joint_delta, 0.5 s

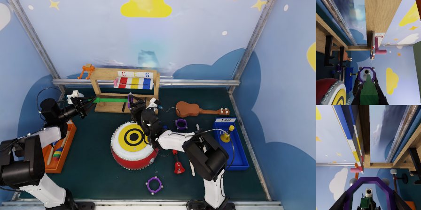R joints 45 110 63 48 14 90, 428 57 243, 86 51 3, 1 3 -100, 63. L joints 12 96 49 47 64 -90, 428 236 251, 61 -79 0, -1 0 100, 18. Camera -130 -60 893, 64 -1 -77, 0 -100 1

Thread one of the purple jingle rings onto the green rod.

R537552575460543501459 L500500500500500500482
